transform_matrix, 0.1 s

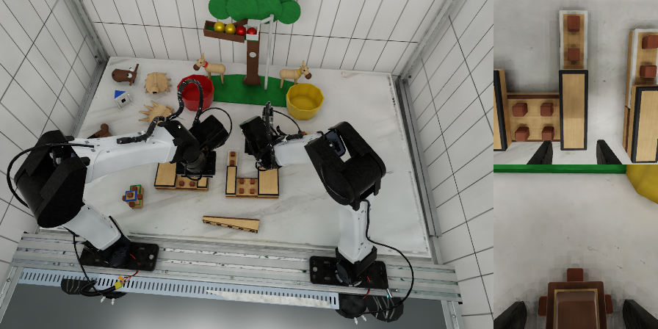R 398 -68 22, 71 -2 -71, -2 -100 2, 78. L 243 114 81, 26 1 -97, 5 -100 1, 37. Camera -147 -41 847, 48 3 -88, 7 -100 1
right matrix: 0.706 -0.015 0.708 0.398 0.000 -1.000 -0.021 -0.068 0.708 0.015 -0.706 0.022; gripper: 0.078
left matrix: 0.964 0.046 0.262 0.243 0.046 -0.999 0.005 0.114 0.262 0.007 -0.965 0.081; gripper: 0.037

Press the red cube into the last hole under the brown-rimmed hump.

right matrix: 0.705 -0.007 0.709 0.409 -0.019 -1.000 0.009 -0.065 0.708 -0.019 -0.705 0.023
left gripper: 0.036
